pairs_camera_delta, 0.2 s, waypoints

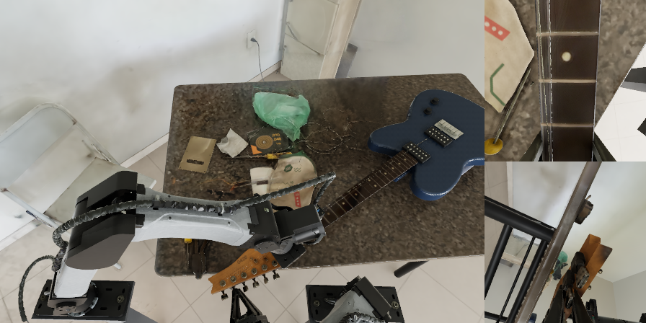R -11 311 665, -36 -74 58, -42 -43 -80, 11. L 111 203 697, 33 35 88, 56 68 -48, 40. Camera 737, 0 -59 -81

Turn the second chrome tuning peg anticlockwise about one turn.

R: position x=+0 y=-3 z=-3 rotation rx=+13.6 ry=+25.2 rz=-20.6 grip=-7 | L: position x=+1 y=+0 z=-1 rotation rx=+0.1 ry=+0.4 rz=+0.0 grip=-6
